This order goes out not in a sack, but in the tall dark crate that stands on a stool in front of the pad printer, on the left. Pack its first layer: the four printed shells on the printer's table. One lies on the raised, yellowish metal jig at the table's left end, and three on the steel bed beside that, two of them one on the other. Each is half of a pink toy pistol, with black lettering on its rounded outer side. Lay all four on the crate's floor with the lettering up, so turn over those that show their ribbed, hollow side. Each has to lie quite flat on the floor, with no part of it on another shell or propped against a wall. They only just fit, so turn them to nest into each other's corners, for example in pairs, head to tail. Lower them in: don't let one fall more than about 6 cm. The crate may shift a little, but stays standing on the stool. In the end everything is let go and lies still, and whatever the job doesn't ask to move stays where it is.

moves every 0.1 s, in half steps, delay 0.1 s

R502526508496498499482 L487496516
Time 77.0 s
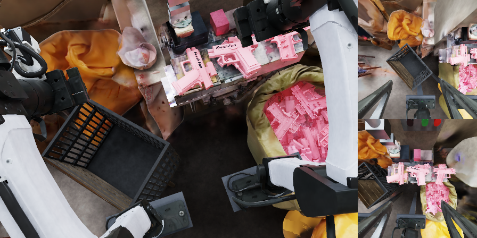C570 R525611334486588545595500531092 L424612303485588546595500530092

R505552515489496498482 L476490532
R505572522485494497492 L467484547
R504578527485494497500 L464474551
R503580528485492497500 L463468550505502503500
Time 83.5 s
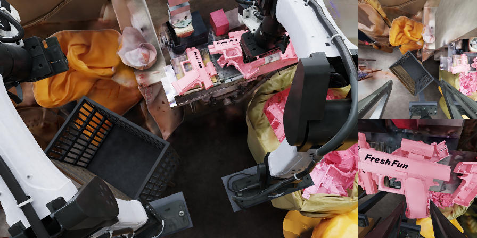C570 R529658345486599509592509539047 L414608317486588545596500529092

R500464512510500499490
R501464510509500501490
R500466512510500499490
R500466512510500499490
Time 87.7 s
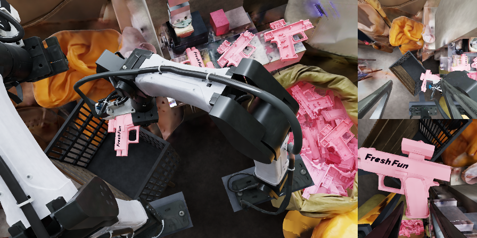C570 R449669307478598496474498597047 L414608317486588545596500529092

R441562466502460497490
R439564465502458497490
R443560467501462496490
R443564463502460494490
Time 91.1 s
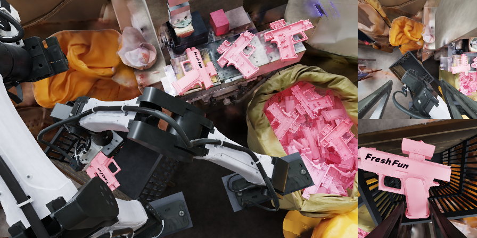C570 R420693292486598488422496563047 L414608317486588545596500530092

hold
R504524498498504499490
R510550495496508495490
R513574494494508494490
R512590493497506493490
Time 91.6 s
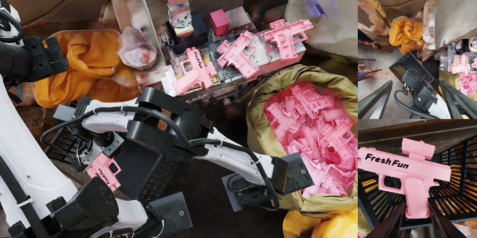C570 R420698292484598488423495563047 L414608317486588545596500530092

R510590495497506493490
R509588497497506493490
R507586497498506496490
R505588496499506497490
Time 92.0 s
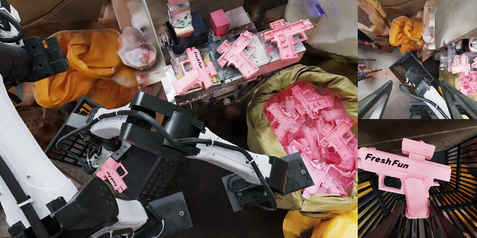C570 R421713291485598488423496563047 L414608317486588545596500530092

R508590495498506496490
R508590495498504496490
R508590495498504496490
R505588496498504496490
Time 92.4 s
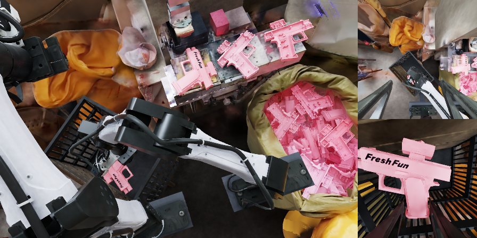C570 R421729291486598488423497564047 L414608317486588545596500530092

R502588497
R491582499
R482576502
R475572502501504506490
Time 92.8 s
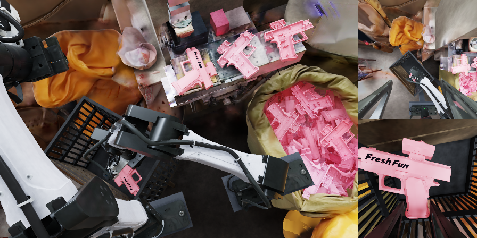C570 R425745290489598486423500564047 L414608317486588545596500530092

R476560504502504504490
R478564500
R477564502501504503490
R476548504501506506490
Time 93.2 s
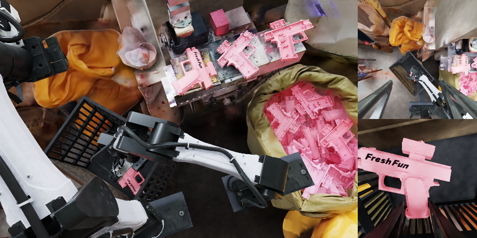C570 R424758289489598486423500563047 L414608317486588545596500530092

R480542501501506503490
R477534502501506506490
R475532502501504506490
R480526501
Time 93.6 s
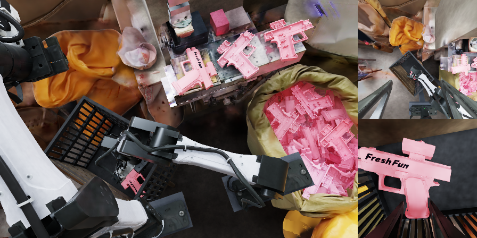C570 R423765289488598487423499564047 L414608317486588545596500530092

R481522500
R481516500
R481514500
R482514502501506503490
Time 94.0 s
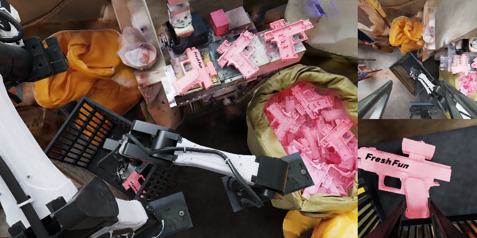C570 R423770289488598487423499563047 L414608317486588545596500530092

R482514502501506503490
R484512502
R486512500
R486506500
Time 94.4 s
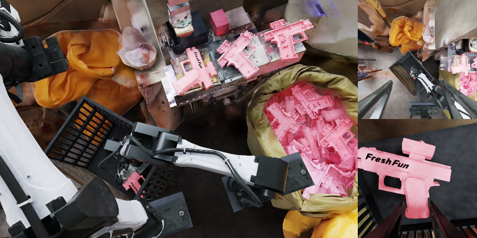C570 R423772288488598487423499564047 L414608317486588545596500530092

R484500502
R485496505
R483494503
R485496505
R485496505
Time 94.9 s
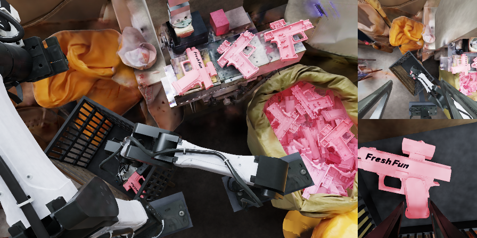C570 R422773288487598487423498564047 L414608317486588545596500530092

R489496502
R496500502
R500502500
hold
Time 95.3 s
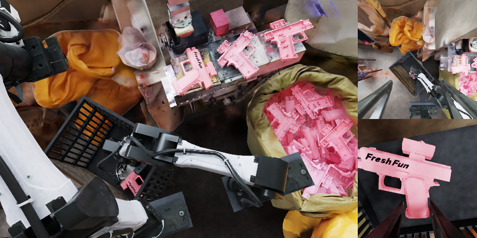C570 R420772289486598487424497565047 L414608317486588545596500530092

hold
hold
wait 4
R498502499
R496504495
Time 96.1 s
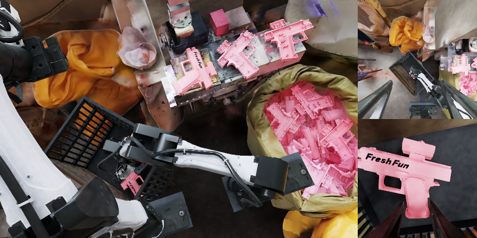C570 R420773289486598487424498565047 L414608317486588545596500530092

R494508494501500498490
R495510492
R498516496
R498518499
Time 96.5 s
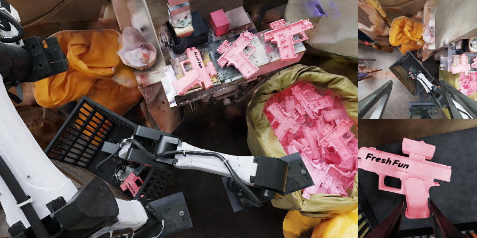C570 R419774287486598487424498565047 L414608317486588545596500530092

R502516501
R503516502
R501516503
R499512504
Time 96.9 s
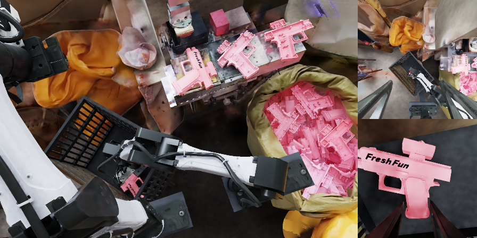C570 R419777287486598487424498565047 L414608317486588545596500530092

R501512503
R501510503
R501506503
R501504503
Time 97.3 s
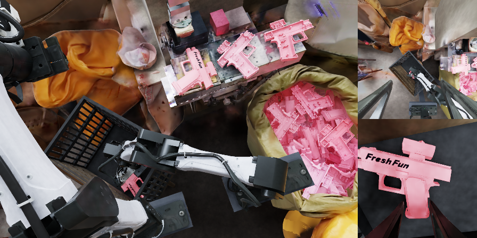C570 R419778287487598487424498565047 L414608317486588545596500530092

hold
hold
hold
hold
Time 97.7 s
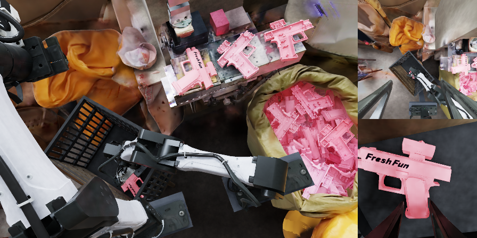C570 R419778287486598487424498565047 L414608317486588545596500530092

hold
R495492504502500501516
R486484507501500503516
R478476507502500504512
R469468511503500507500
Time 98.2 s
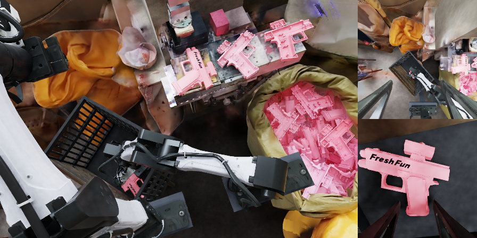C570 R419778287487598487424498565062 L414608317486588545596500530092

R473464509503500507500
R475460510503500507500
R478450507
R478440507
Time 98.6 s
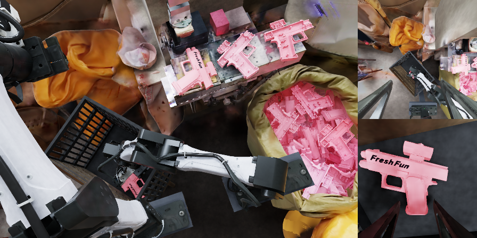C570 R420778287488598487424500565062 L414608317486588545596500530092

R469422511502500508500
R462410511502500511500
R466400511502500511500
R473396511503500509500
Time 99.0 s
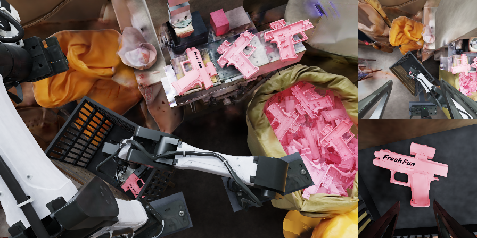C570 R421771287489598487424500565062 L414608317486588545596500530092

R481392511503500507500
R483388511503500507500
R483382511503500507500
R483376511503500507500
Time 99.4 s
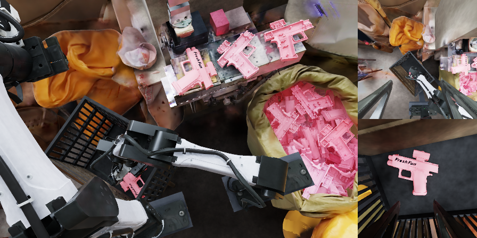C570 R421759287489598487424500565062 L414608317486588545596500530092

R483390511502500508500
R485390509502500508500
R493390507
R496384507
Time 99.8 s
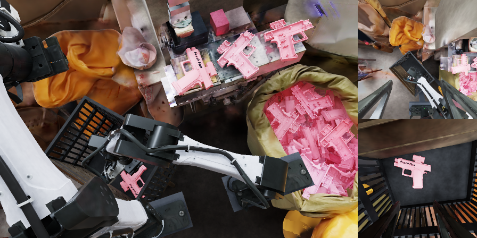C570 R420745287488598487424500565062 L414608317486588545596500530092

R487404508503500507500
R485402509502500508500
R494398506501500506500
R499386504
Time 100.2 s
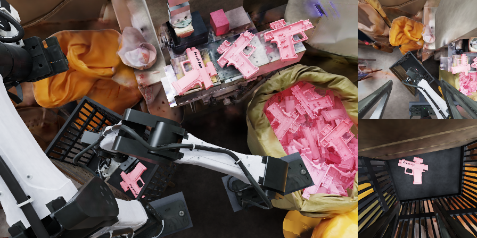C570 R420734287489598486424501565062 L414608317486588545596500530092

R490400508502502508500
R488398507503502509500
R498398503501500506500
R503388502
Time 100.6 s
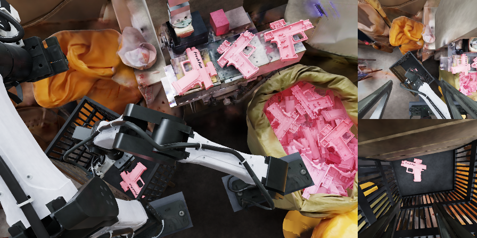C570 R420722287489598486424501565062 L414608317486588545596500530092

R495404504502500508500
R494400506503500509500
R502396504503500507500
R507390504
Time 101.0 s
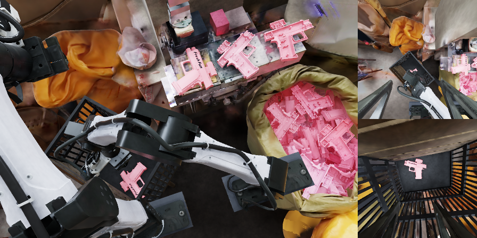C570 R421710287490599486424502565062 L414608317486588545596500530092

R513384509503504507500
R526386515503510507500
R532400516503512507500
R554418523502524501500
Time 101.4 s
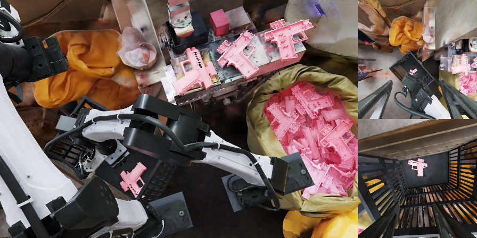C570 R423696286489598486425501566062 L414608317486588545596500530092

R571434527499534497500
R568448530501534496500
R572454535499538497500
R578458534501538498500
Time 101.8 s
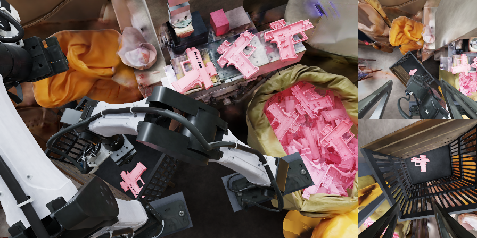C570 R433690288491599487435504576062 L414608317486588545596500530092

R583460533501538498500
R581458536501538498500
R581460536503540499500
R582464535503538499500
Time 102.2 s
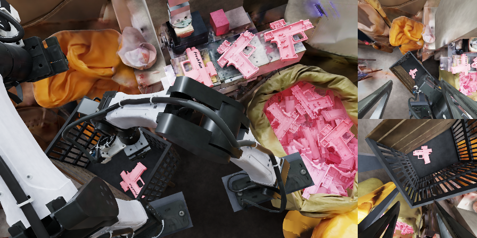C570 R447686291494599487451508587062 L414608317486588545596500530092

R586466533501538498500 L512510503499508502482
R586466533501538498500 L526520508496514502482
R585468531502538497500 L536528507494520501492
R588470529502538497500 L554532509495530504500
